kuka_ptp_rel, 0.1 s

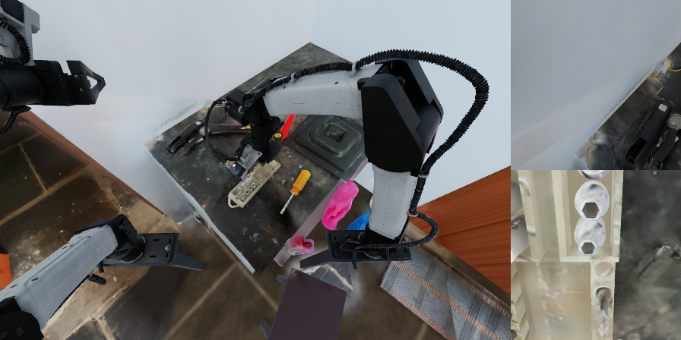R joints 49 117 86 -60 0 -91, 249 -25 47, -1 -1 -100, 65 76 -1, 22. L joints 17 50 65 -49 15 11, 268 347 320, 84 -1 -54, -3 -100 -1, 94. Camera -78 2 565, 50 -2 -87, -2 -100 1

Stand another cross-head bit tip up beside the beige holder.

R: GRIP(16.6)
